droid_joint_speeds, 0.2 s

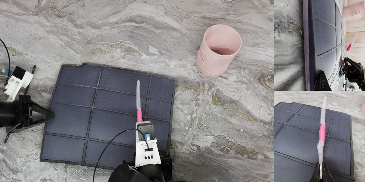R joints 65 87 32 2 47 42, 240 -77 57, 83 6 -56, 9 -100 3, 5. L joints -3 106 48 -9 58 -17, 328 144 35, 15 -85 -50, -7 -51 86, 0. Camera -5 -2 848, 44 -8 -90, -4 -100 7

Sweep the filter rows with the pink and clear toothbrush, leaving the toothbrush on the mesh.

[-0.09, -0.30, -0.22, -0.06, -0.06, -0.10, 1.00, -0.01, 0.00, -0.01, 0.02, 0.00, -0.02, 1.00]
